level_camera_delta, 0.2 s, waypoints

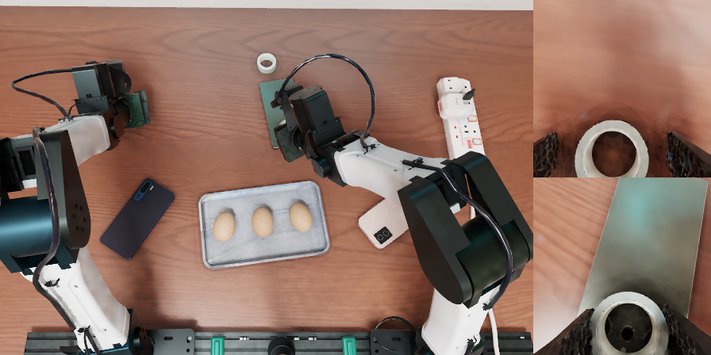R 54 754 365, -30 77 56, 88 0 48, 43. L -302 768 426, -11 78 62, 99 1 16, 69. Camera 785, 1 95 32, 100 -1 0

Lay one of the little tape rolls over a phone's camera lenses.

R502504497499500499494 L500502498500500500499
